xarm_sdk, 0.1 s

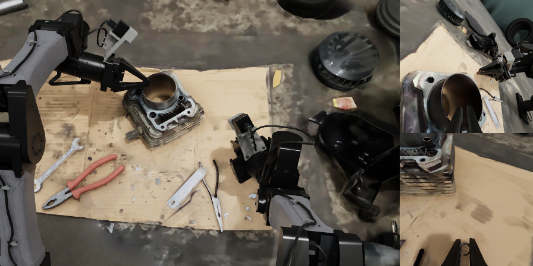R 417 -61 48, 58 59 -56, 74 -68 4, 12. L 468 173 125, 18 -93 -33, -64 -36 68, 7. Camera 66 -79 868, 39 12 -91, 29 -96 0
right.set_servo_cartesian([416.6, -60.9, 48.5, 176.1, -55.7, 50.7])
right.set_gripper_position(113)
left.set_servo_cartesian([468.1, 173.0, 125.0, 115.8, -40.9, -6.8])
left.set_gripper_position(66)

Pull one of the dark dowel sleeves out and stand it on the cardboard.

right.set_servo_cartesian([406.0, -55.3, 29.3, 180.6, -55.3, 49.5])
right.set_gripper_position(0)
left.set_servo_cartesian([466.2, 174.7, 111.4, 119.4, -39.3, -9.7])
left.set_gripper_position(83)
